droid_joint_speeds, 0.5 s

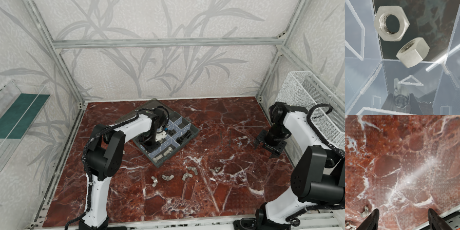R joints -15 91 75 -74 0 30, 266 -373 123, -1 2 -100, -70 -72 0, 59. L joints -29 121 91 -59 -8 22, 364 135 26, 7 12 -99, -76 -64 -13, 18. Camera -120 36 816, 67 -3 -74, -5 -100 0

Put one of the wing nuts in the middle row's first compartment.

[0.00, 0.00, 0.00, 0.00, 0.00, 0.00, 0.35, 0.01, 0.00, 0.00, 0.00, 0.00, 0.01, 1.00]
